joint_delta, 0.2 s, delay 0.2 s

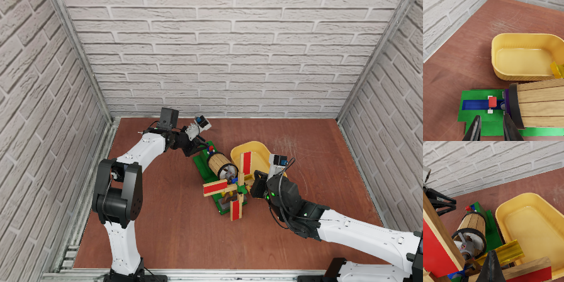R joints 49 69 36 8 29 37, 302 -84 202, 88 28 -37, 13 -92 -38, 0. L joints -12 111 85 -25 40 38, 458 97 165, 34 -73 -59, -91 -43 0, 23. Camera -131 70 901, 63 0 -77, 0 -100 0

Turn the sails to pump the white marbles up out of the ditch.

R498499502504493498500 L500499502499503500499
